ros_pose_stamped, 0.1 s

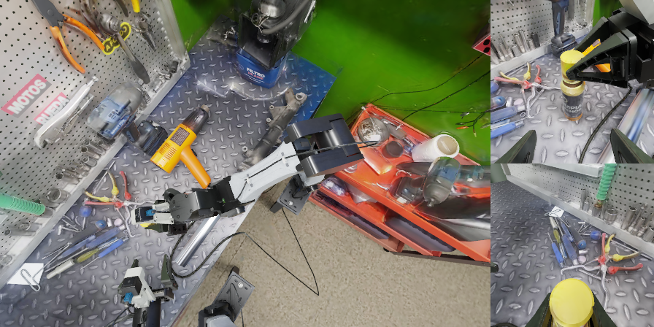R 293 127 147, 66 66 -37, 71 -71 1, 32. L 225 203 140, 63 -69 -35, -74 -67 0, 72. Camera 66 19 804, 15 -23 -96, -83 -56 0
right_pose: {position: {x: 0.2927, y: 0.1270, z: 0.1474}, orientation: {x: -0.763, y: -0.319, z: -0.520, w: 0.212}}
right_gripper: {position: 0.0322}
left_pose: {position: {x: 0.2252, y: 0.2027, z: 0.1400}, orientation: {x: 0.752, y: -0.332, z: 0.521, w: 0.230}}
left_gripper: {position: 0.0722}

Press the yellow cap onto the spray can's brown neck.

right_pose: {position: {x: 0.2937, y: 0.1268, z: 0.1431}, orientation: {x: -0.765, y: -0.318, z: -0.519, w: 0.211}}
right_gripper: {position: 0.0100}
left_gripper: {position: 0.0725}
